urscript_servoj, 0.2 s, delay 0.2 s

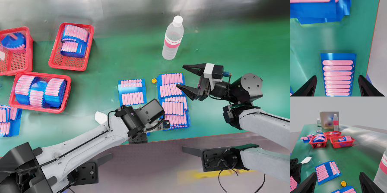R joints 6 84 18 65 -58 0, 294 -136 181, 44 90 -1, 90 -44 -2, 71. L joints -61 102 62 -47 3 31, 148 29 27, -1 -8 -100, -100 4 0, 71. Camera 101 12 700, 25 -2 -97, -10 -100 0
servoj([0.1097, 1.4679, 0.3085, 1.1348, -1.0087, -0.0084]) # right
rq_move(62) # right
servoj([-1.0640, 1.7836, 1.0894, -0.8143, 0.0474, 0.5395]) # left
rq_move(63) # left

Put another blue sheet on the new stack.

servoj([0.1097, 1.4693, 0.3085, 1.1348, -1.0087, -0.0084]) # right
servoj([-0.9904, 1.7964, 1.2459, -0.9723, 0.0146, 0.5974]) # left
rq_move(62) # left
